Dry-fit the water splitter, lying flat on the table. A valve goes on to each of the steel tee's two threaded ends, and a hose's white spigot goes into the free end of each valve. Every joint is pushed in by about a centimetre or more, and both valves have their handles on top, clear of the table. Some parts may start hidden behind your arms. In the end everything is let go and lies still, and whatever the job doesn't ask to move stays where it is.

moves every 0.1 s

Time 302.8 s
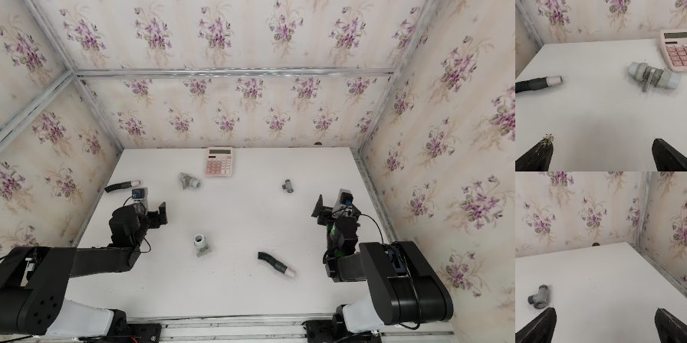C550 R566668358520510597597509479093 L407678358491540591599509506092

R493504505495498500500 L507501507499495494500
R485509510491495500500 L514502514498490489500
R480510514489494499492 L519501521498485484492
R477507516489493499492 L519499524498482482492
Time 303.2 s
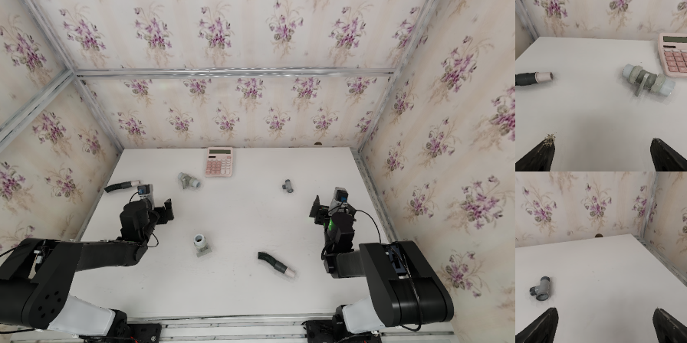C550 R563672360517519597598506482087 L413678362489543590599500512087

R478508515488493499480 L514501522497479480481
R479509514488493500484 L512504520496478480485
R478509514488492500477 L513507519495478480478
R476510514487492500484 L514508518495478480486
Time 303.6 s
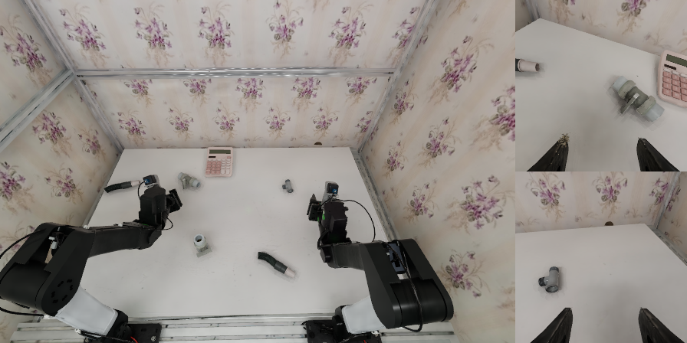C550 R558675364511530595599504487059 L419677370483548586594481529061

R475512514486492500480 L514508517495478480486
R474514514485492499487 L514508517495478480492
R474519513483492499493 L514508516495478481495
R474521513482491499500 L515509516494479481500
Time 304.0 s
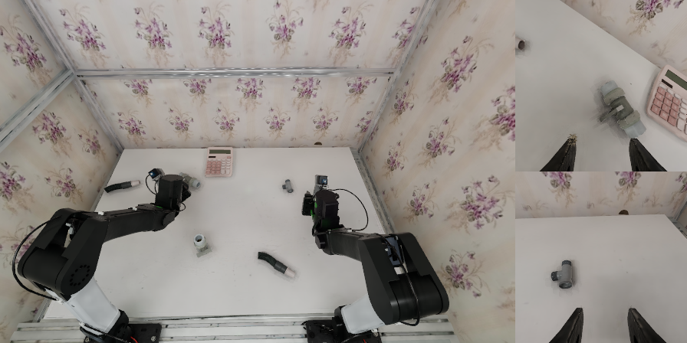C550 R551677368505542591600502494043 L426677378478554581582465546050

R474521513482491500500 L516510514494479481500
R473520512482491500500 L516510514494479481500
R474519511483491500500 L515511511494480483500
R476517508485492499500 L512511509493482485500
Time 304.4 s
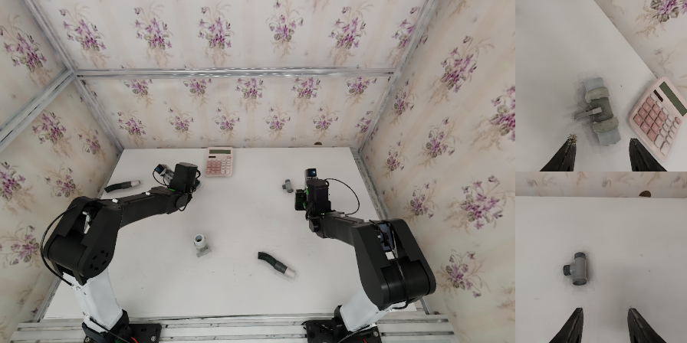C550 R544682373498556583600502501043 L432677386476561575564451560050

R480516506487493499500 L509511505494484488500
R485512502491495500500 L503509501495488493500
R487509502492495500500 L503509499495490494500
R488506503493496500500 L504507500496492495500
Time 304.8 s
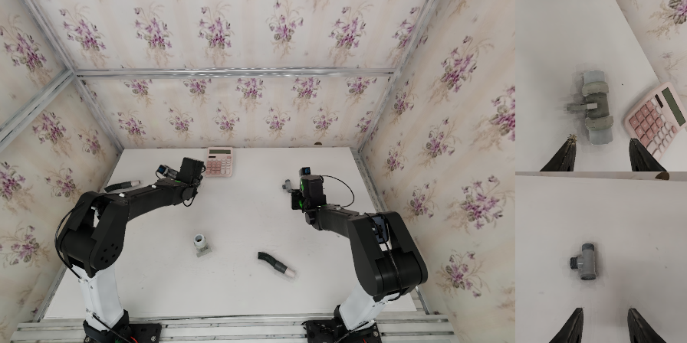C550 R541685373495563577600502505043 L434679388475566571552447568050

R487504507494496500500 L505505503497492496500
R486504507495495500500 L507505504497493496500
R486505505495495500500 L507505504497493496500
R487506504494495500500 L506505503496494496500
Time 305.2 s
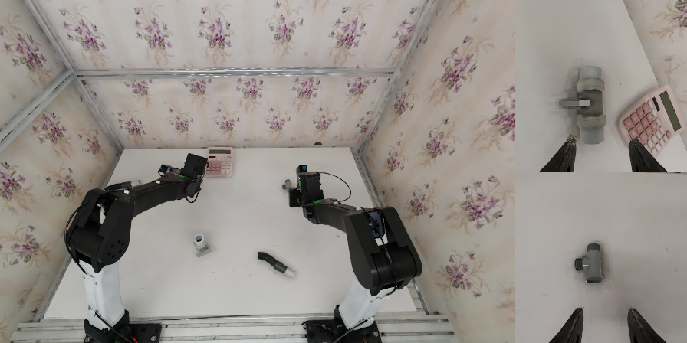C550 R539686374494567574600502507043 L436679390475568569545445570050

R488503504496496499500 L504505501497495497500
R490502503497497499500 L503505499497496498500
R492501502498497499500 L502506498497498499500
R494500502 L502506498497499500500
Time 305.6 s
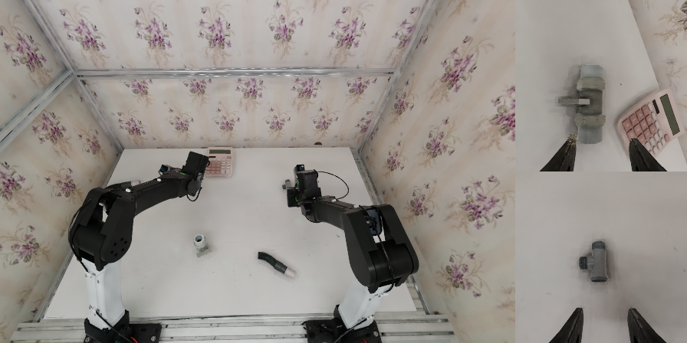C550 R537687375493569572600502508043 L436679391474570567540445573050

R495499503 L503505499
R495499503 L502504499
R495499503 L502503499
R496500501 L501502499
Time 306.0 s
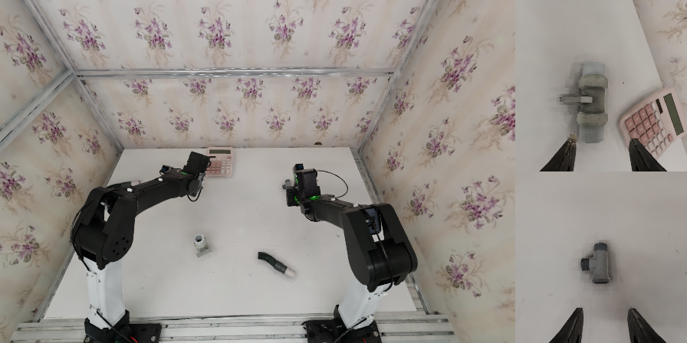C550 R536687375492570571600502510043 L437680390474571566540446574050

R498500501
hold
hold
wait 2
R499507508501499501500 L499509504500502500500
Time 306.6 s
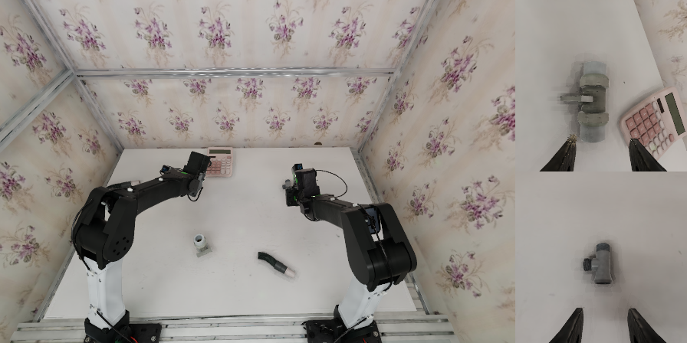C550 R536687375491570571599502511042 L437680390474571565540446574050

R497513515501498501500 L498517507500503501500
R497514517501497501500 L497519508500504501500
R498512516 L497518508500504501500
R499506514504499501500 L495515508
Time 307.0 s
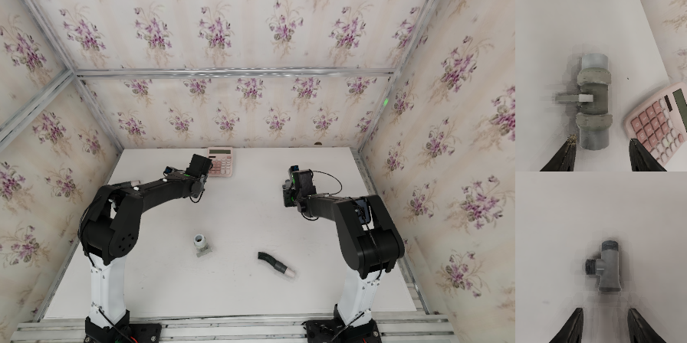C550 R534694378489572568599502514042 L438685392476571566543447573050

R500504514504500501500 L493514507
R501503512504501501500 L493513506
R502501511504501501500 L493510504
R502501510504501501500 L494508504
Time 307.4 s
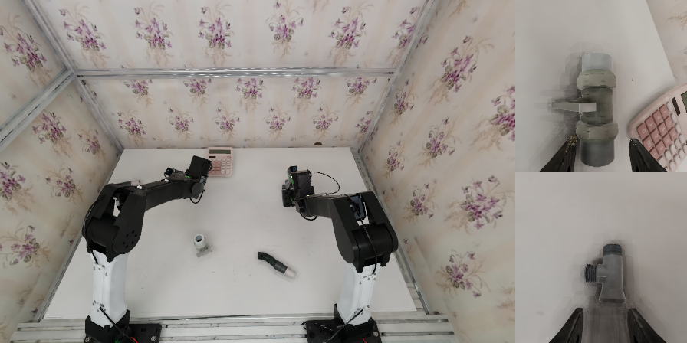C550 R533697380489572569599502514042 L437688394476571566543447573050

R502502510503501500500 L494508504
R502503510503501500500 L494510504
R502502509503501500500 L494510504
R503500508503501501500 L494507503
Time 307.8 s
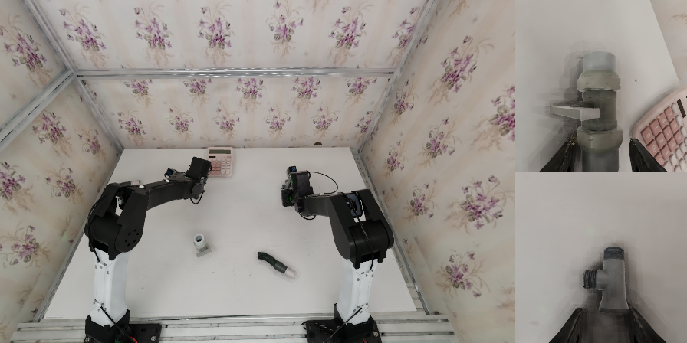C550 R533699382489571569599502514042 L437691395476571566543447573050

R503498506503501501500 L494503503
R503498505 L495501503
R504498504 L495501502
R504498504 L495501502
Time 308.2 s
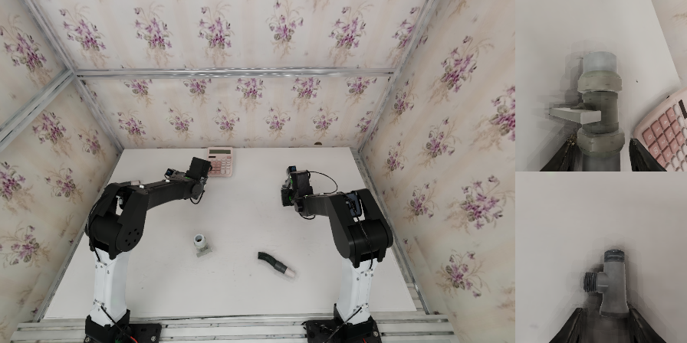C550 R533699382488571570599502514042 L436691395476571566544447573050

R504498504 L495501502
R504499503 L496501501
R503499502 L497502500
L499503498
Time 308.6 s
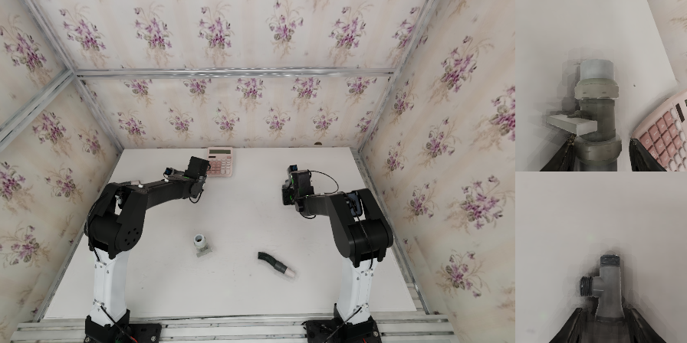C550 R534698384488569571599502514042 L435691396476571567544446572050

L500503498
R501501499 L500503498
R501502498
R501502498
R500501498
R500502498
R500502498
R500502498
R500502498
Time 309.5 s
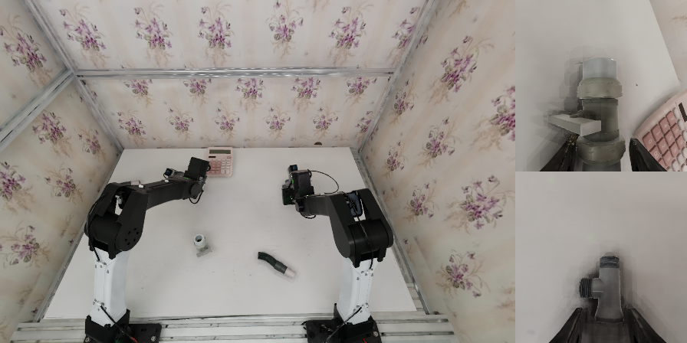C550 R534698384488569571599502514042 L435691396476571566544447572050

R500502498499500499460 L500500499500500500460
R500501499499500499460 L500500499500500500460
R500501499499500500477 L500500499500500499461
R500501499499500499477 L500500499500500499461
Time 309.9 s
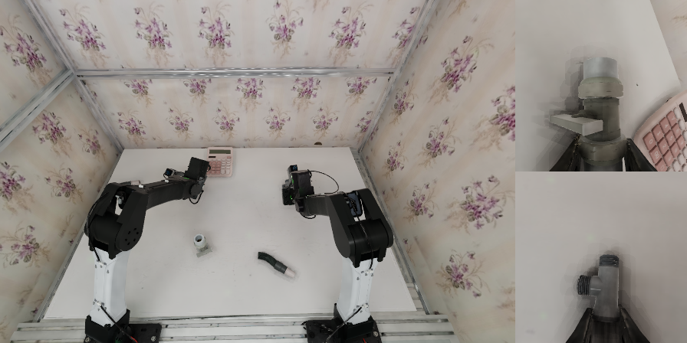C550 R534698384488569571599502514025 L435691395476571566544447572040

R500501499499500499476 L500500499500500500461
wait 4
R500497499 L500488499
R500493499 L501476499
R500489499 L503472498497507503490
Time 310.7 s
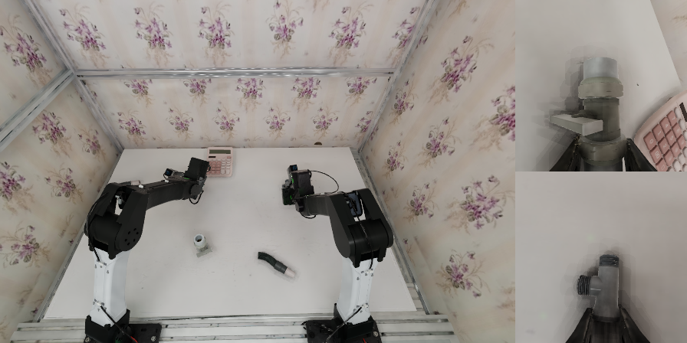C550 R534698384489569571599502514025 L435691395476571566545448573040

R501485499 L506468497495514507490
R501481499 L509467499496520509490
R500478498 L511467502497523510490
R497475498502498501490 L512467505499525511490
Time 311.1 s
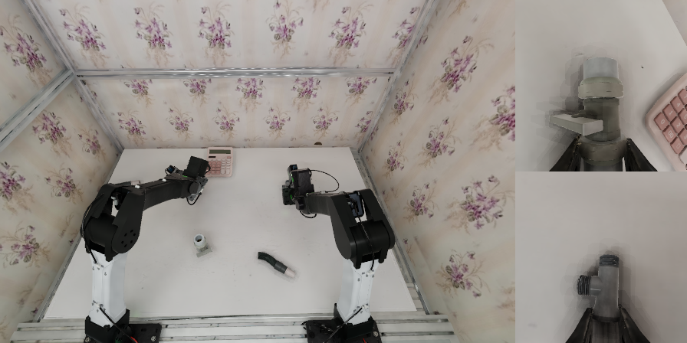C550 R534697382489572568599502514025 L437692391481577561561461569040

R494472498503496501490 L512466506501526511490
R491472499505493502490 L512465507502526511490
R488471499506491502490 L512465507503527511490
R486472499507490503490 L512464508505527511490
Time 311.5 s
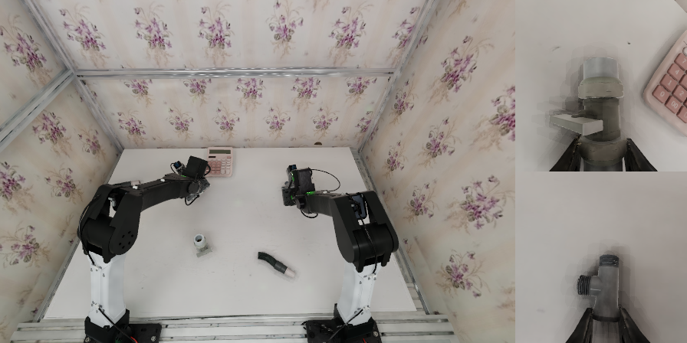C550 R533696380486574566598501519025 L441692389489580558580473553040

R485474497507489503490 L512464508506527511490
R484476496507489503490 L512463509507527511490
R483477496507488503490 L513462511508527510490
R482476496507488503490 L514462512509527510490
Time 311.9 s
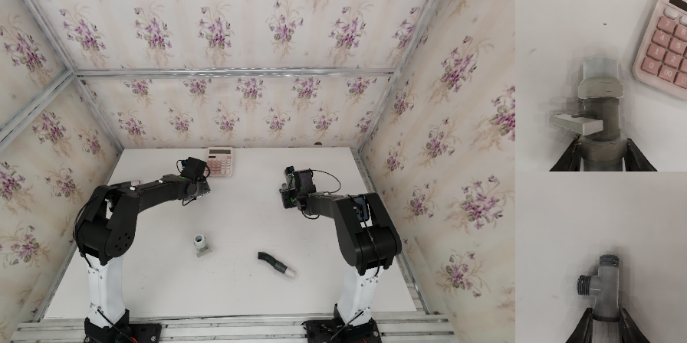C550 R531696377481574564597502526025 L443692386494582556593483534040

R481475496507488503490 L514461513509528509490
R480475496507488503490 L515461513510528509490
R479475496507487503490 L515461513510528509490
R479476495507487503490 L514460513511528509490
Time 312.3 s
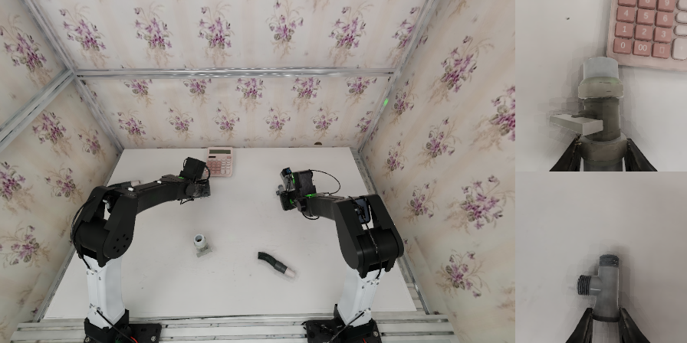C550 R528695375474574562593502536025 L446693384502584554600495504040

R479477494507487503490 L514460513511528508490
R479477493507487504490 L514460513511527508490
R479477494507487504490 L513460513511527508490
R482477497507490504490 L510460514512520505490
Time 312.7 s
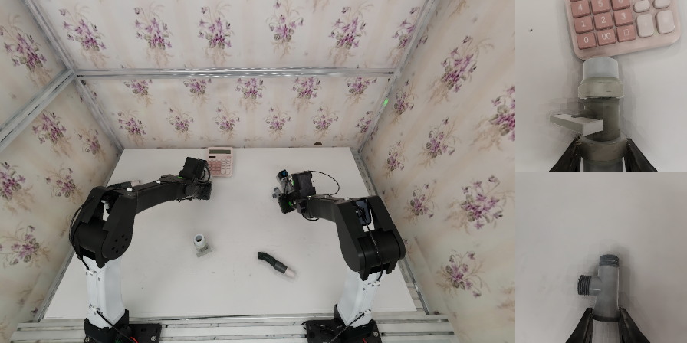C550 R525695372467574559589503545025 L449693382509585552598503478040

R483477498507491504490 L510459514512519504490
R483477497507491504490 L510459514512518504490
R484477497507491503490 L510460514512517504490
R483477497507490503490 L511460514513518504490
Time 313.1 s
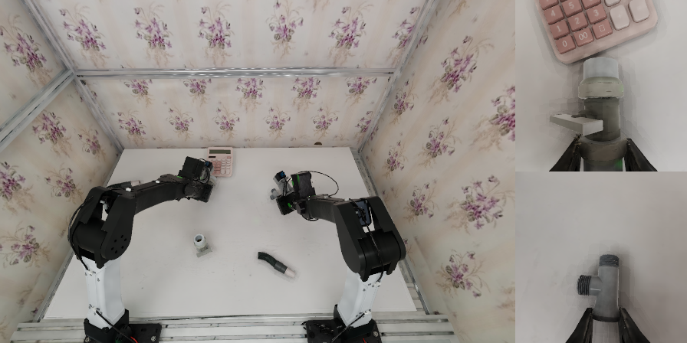C550 R523695370464574557586503551025 L450693381512586550592509462040

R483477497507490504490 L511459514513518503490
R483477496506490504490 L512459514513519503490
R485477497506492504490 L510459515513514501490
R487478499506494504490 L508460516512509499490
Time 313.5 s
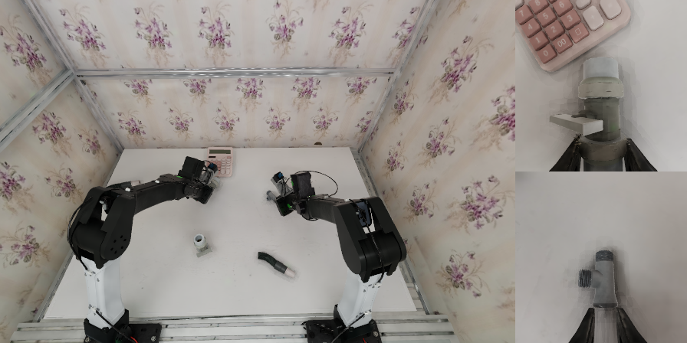C550 R521694369460574555583503556011 L451692380515586548584514448040

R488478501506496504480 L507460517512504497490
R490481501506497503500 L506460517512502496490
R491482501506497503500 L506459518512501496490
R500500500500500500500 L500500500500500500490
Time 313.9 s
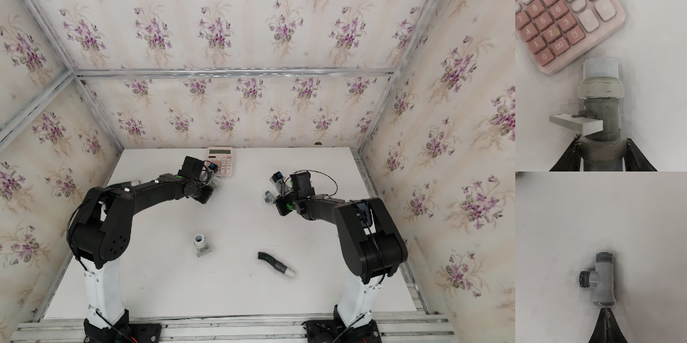C550 R520693368459573555582503557000 L451692380516586548583515446040

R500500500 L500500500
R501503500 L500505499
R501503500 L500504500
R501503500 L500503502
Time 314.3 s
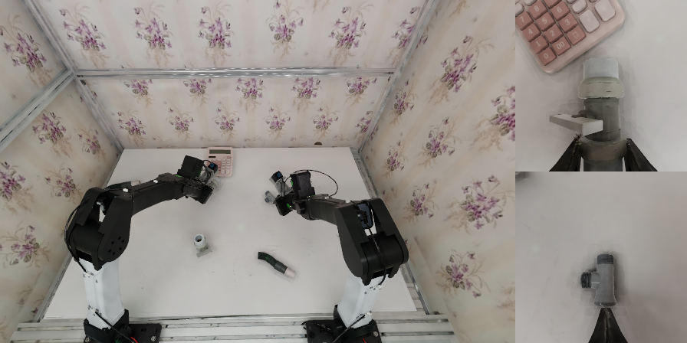C550 R520692368458572555582503557000 L451691379516586548583515446040

R501503500 L501503502
R501503500 L501503503
R501503500 L501502503
R501502501500500500540 L501502503
R501502501500500500540 L501502503
R501502501500500500527 L501502503
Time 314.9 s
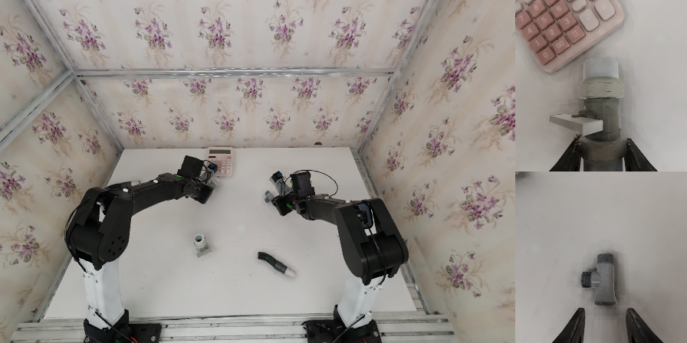C550 R520692368458573555582503557039 L451691379515587548583515446040

R501502501 L501502503
R501502501 L501502503
R501502501 L501500503
L501499502
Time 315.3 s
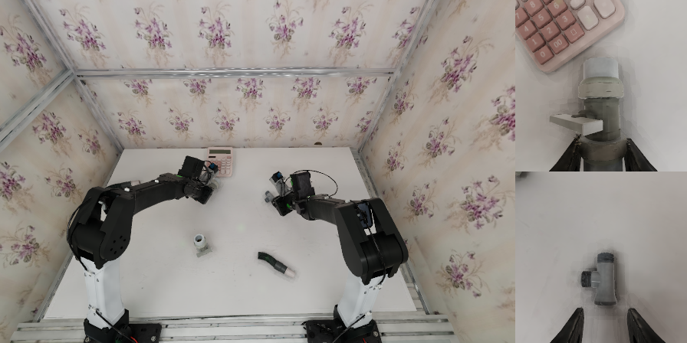C550 R520693368459573555582504557042 L451692379515587547583515446040

L501498502
R499505502502500501500 L500499501
R499509502
R499512502503500502500
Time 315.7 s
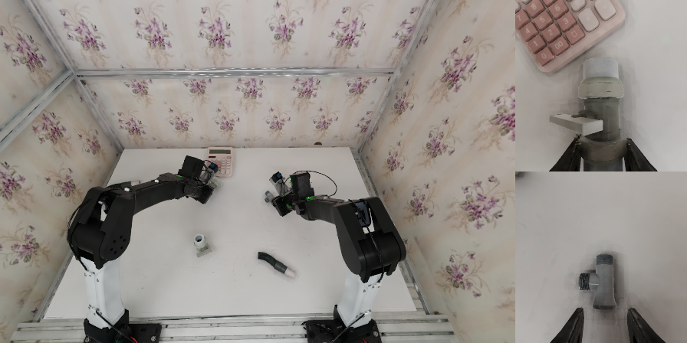C550 R520694369458572555582503557042 L451692380515587548583515446040

R499512501502500502500
R499508501503500502500
R497505502503499502500
R497505502
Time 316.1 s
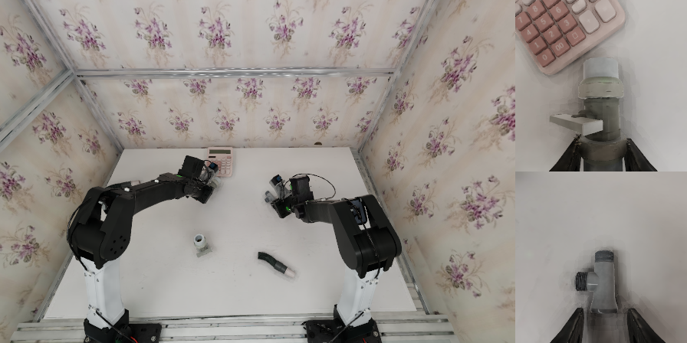C550 R520697370458571557582503557042 L451692380516586548583515446040

R496507503
R496506501
R497503500
R498501500
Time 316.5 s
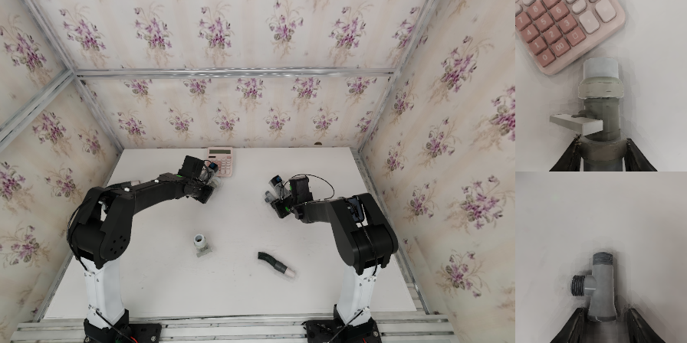C550 R519699370458570557582502558042 L451692380516586548583515446040

R498501499
R498501499
R499501498
R499501498
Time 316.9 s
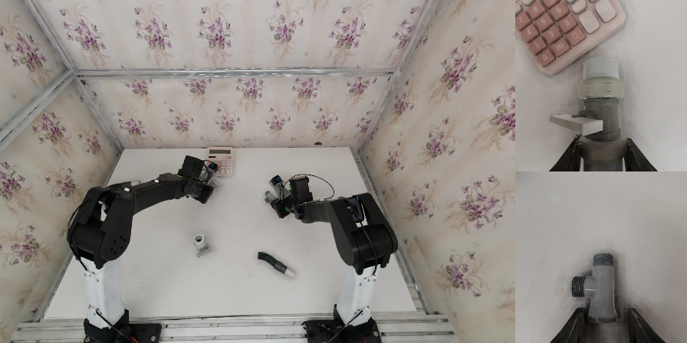C550 R519699371457570558582502558042 L451692380516586548583515446040

R499501498
R500502498
R500501499
hold
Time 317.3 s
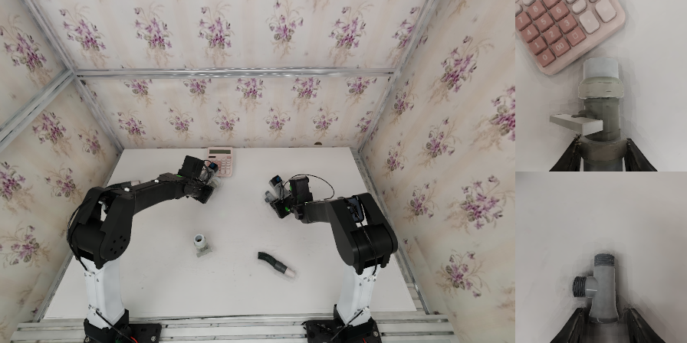C550 R519699371457569557581503558042 L451692380516586548583515446040

hold
hold
hold
R500501499499501500460
R500501499499500500460
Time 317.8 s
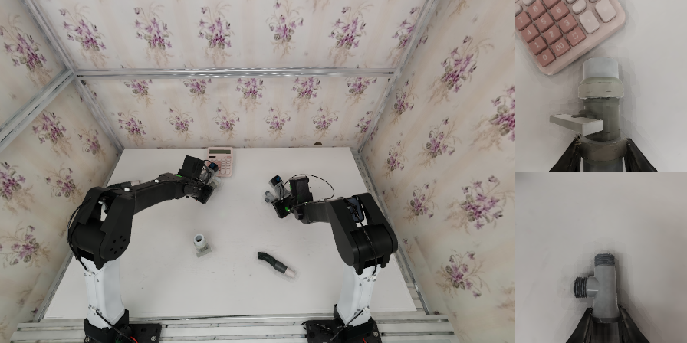C550 R519699371457569557581503558024 L451692380516586548583515446040

R500502499499500500477
R501501499499500499477
R501502499499500499477
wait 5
R500496499 L503497500504508502490
R500492499 L506495499506515504490
R501487499 L510492499509522506490
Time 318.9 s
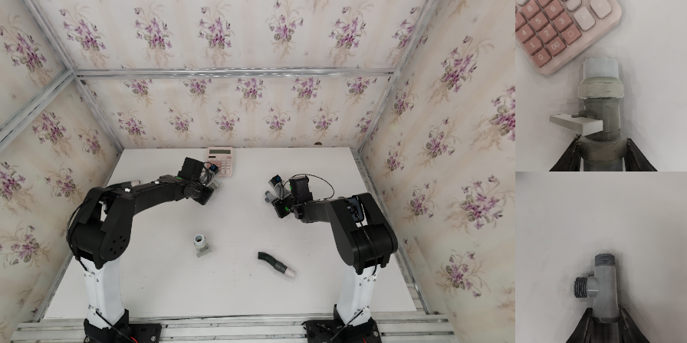C550 R519699371457570557581503558024 L451693379516586549579518442040

R501483499 L513488499510526507490
R500479498 L515485498510529507490
R499474499 L516484497510530507490
R494473498503497501490 L518482497511531507490
